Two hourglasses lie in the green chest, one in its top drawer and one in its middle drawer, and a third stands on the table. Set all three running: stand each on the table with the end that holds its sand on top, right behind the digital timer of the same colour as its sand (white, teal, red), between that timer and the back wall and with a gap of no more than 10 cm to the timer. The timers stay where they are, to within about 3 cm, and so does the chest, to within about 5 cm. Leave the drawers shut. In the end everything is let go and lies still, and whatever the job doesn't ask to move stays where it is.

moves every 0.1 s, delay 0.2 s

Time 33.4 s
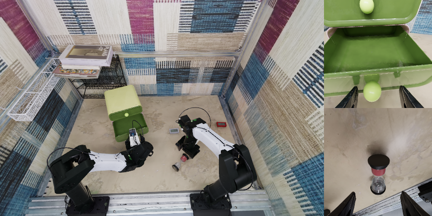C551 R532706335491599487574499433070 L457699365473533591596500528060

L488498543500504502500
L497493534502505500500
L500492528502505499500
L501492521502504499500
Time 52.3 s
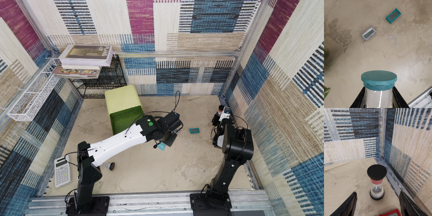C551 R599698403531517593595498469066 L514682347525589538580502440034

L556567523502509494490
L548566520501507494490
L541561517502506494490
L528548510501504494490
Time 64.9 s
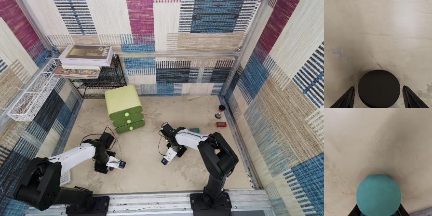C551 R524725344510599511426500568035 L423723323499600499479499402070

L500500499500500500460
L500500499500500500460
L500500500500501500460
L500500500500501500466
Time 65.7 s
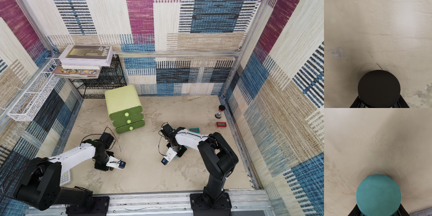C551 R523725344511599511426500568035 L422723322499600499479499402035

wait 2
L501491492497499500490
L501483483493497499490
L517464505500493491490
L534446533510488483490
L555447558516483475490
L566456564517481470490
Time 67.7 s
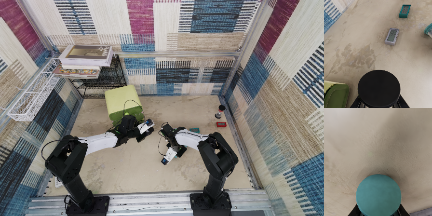C551 R523725344511599511426500568035 L488703377565553555555517418035

L567448567521478459490
L567447563522480459490
L559464552520484464490
L550482540517487470490
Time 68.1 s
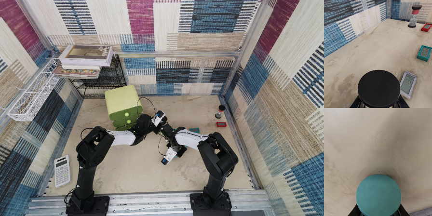C551 R523725344511599511426500568035 L508702394566529570570510430035

L528500525512490478490
L513511515508493485490
L502504508507495489490
L500502506505496492490
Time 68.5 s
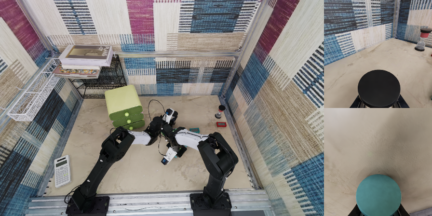C551 R523725344511599511426500568035 L522708404563510577577503436035

L500502504503496494490
L500502503502497495490
L500502503501497496490
L500502503501497497490
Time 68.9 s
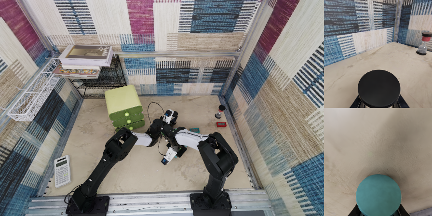C551 R523725344511599511426500568035 L522708404563506578578502437035

L500502502501497497490
L500502502501497497490
L500502502501498497490
hold
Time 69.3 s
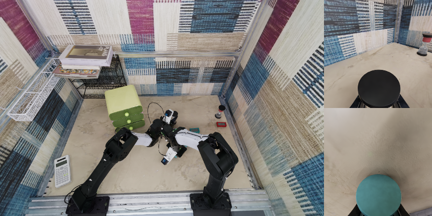C551 R523725344511599511426500568035 L522708405562504578578501438035

hold
L500502499
hold
hold
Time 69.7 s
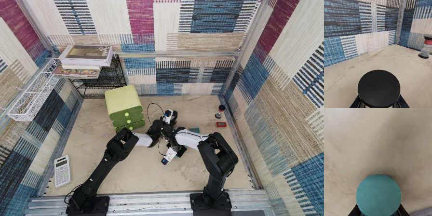C551 R523725344511599511426500568035 L521708405561503579579500439035

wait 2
L501501499
L501501499
R503493493497500499490 L500501499500500501533
R506486486494501498490 L500501499500500501533
R499466498498505506490 L501501499500500501528
R491448510503510516490 L500498499
R494438527510520527490 L500492500502500498500
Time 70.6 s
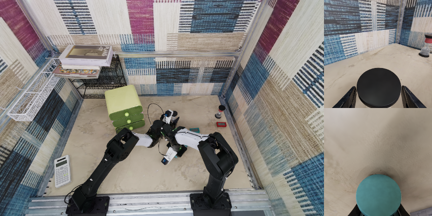C551 R523720344510599509428501569035 L522710405561505579579500439066

R502438536513528534490 L499488500503500497500
R511447539512533537490 L495485495504499496500
R510452542513534539490 L491481490505499496500
R508452547516534541490 L483482480504499497500
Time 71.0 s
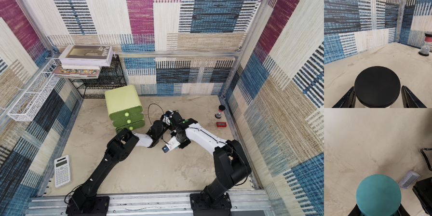C551 R527703356485596523456473585035 L521712404561505579579500439066

R507449551519534543490 L478474474504500497500
R509451552520535543490 L476457472505500496500
R511452553522535544490 L477453471504500497500
R513457552523534543490 L485447481506500495500
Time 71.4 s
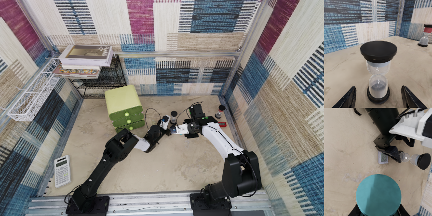C551 R535691371467582547505452587035 L513716394560512579579500439066

R516458551524533543490 L492442490508500493500
R517461549525532541490 L498448498509500493500
R517461547526531540490 L498460500507500494500
R517465544526530538490 L499467501506500495500
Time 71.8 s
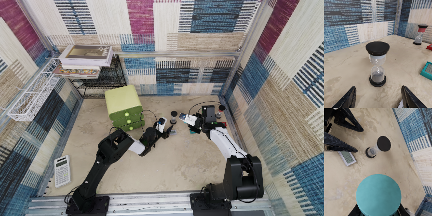C551 R542687384464560571553451569035 L510709390561510579579500439066

R519470543526529537490 L499469501506500495500
R524476541525531538490 L500468501506500495500
R528476540526534538490 L500469501506500495500
R527478538527533537490 L500471501506500496500
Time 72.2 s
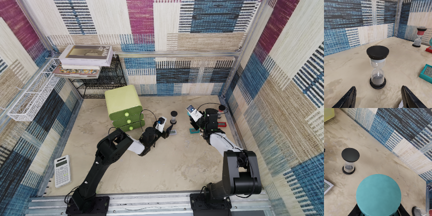C551 R547689395473540588585466541035 L510708390561509579579500439066

R524479537529531536490 L500478501505500497500
R515499530524523528490 L500489501
R507518523519517522490
R504521513514511514490 L499505500
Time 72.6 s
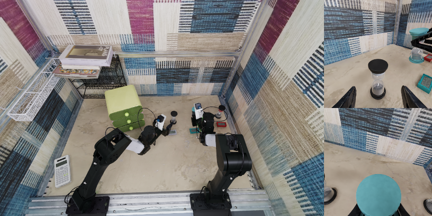C551 R554698406492526596599489512035 L510700390561502579579500439066

R503515507512507509490 L499505500
R502497506513504506490 L500505500
R501499503509503504490 L500504500
R500499501506502502490 L500504500
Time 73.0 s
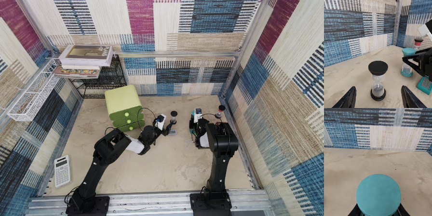C551 R555708408496521598600497504035 L510700390561502579579501439066

R499499500504501501490 L500504500
R499499499503501501490 L500504500
L500504500
R499499499 L500503500
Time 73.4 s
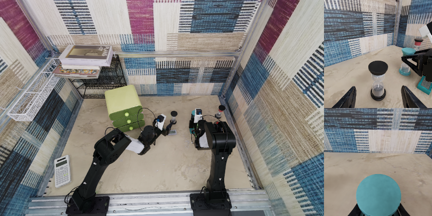C551 R555708408497519598600497504035 L510700390561502579579501439066

R499499499 L500503500
R499499499 L500503500
R499499499 L500503500
R499499499 L500503500
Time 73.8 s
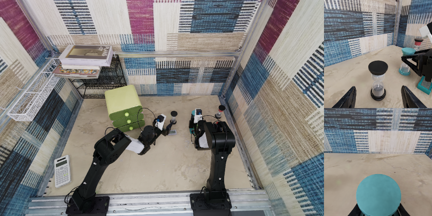C551 R555708408498518598600498503035 L510700390561502579579501439066

R499499498 L500502500
R499499498 L500502500
R499499499
hold
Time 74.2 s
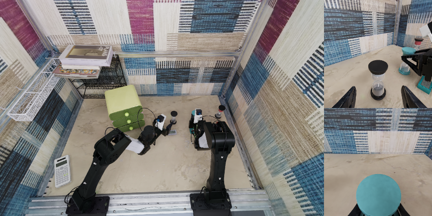C551 R555708408498517599600498502035 L510701390561503579579501439066

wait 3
R500499500500499500533
R500499500500499500533
R500499500500500500528
hold
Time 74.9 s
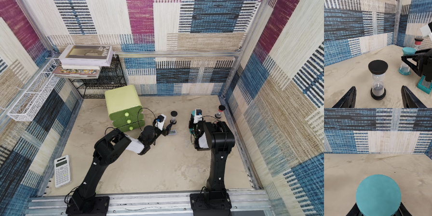C551 R555709408498517598600498502066 L510701390561503579579501439066

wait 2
R500497500
R500495501502500500500
R501493494
R501490486
R501491472500500500500
R502486464499500500500
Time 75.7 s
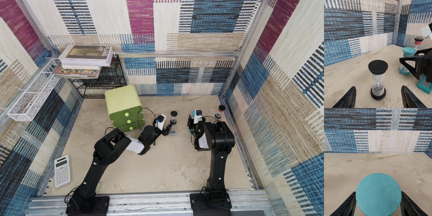C551 R555711404498521598600498502066 L510701390561503579579501439066

R501471463
R500461466505500500500
R500460479506500500500
R500467489506500500500
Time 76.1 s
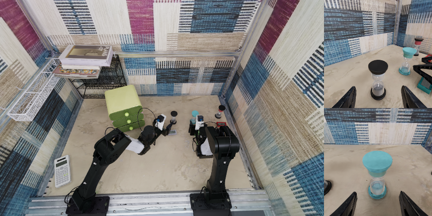C551 R556706393498522598600498503066 L510701390561503579579501439066

R500483497
R500495498
hold
R500498499
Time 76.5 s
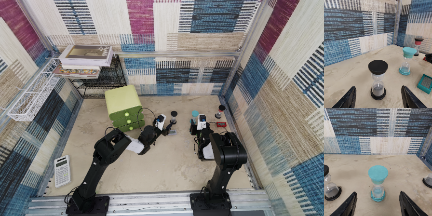C551 R556699390498516599600498503066 L510701390561503579579501439066

R500497499
R499497499
R499496499
R500497500
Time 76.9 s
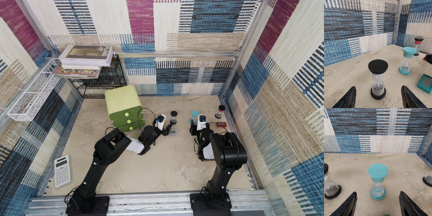C551 R556699390497517598600498503066 L510701390561503579579501439066

R501498500
hold
hold
hold
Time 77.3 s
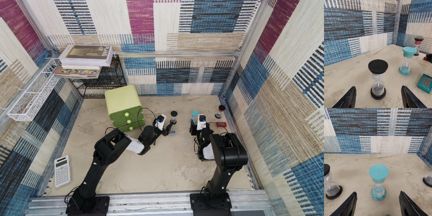C551 R555698390497517599600498503066 L510701390561503579579501439066

hold
hold
hold
hold
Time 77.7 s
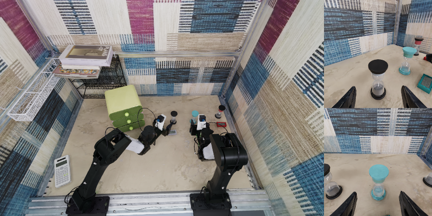C551 R555698390497517599600498503066 L510701390561503579579501439066

hold
hold
hold
hold
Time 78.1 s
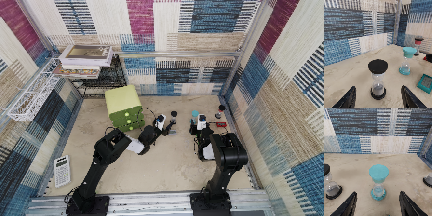C551 R555698390497517599600498503066 L510701390561503579579501439066

hold
hold
hold
hold
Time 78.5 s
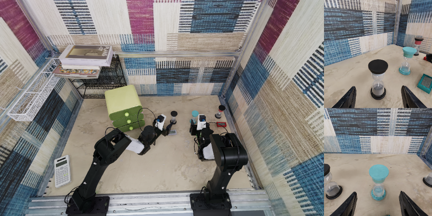C551 R555698390497517599600498503066 L510701390561503579579501439066

done
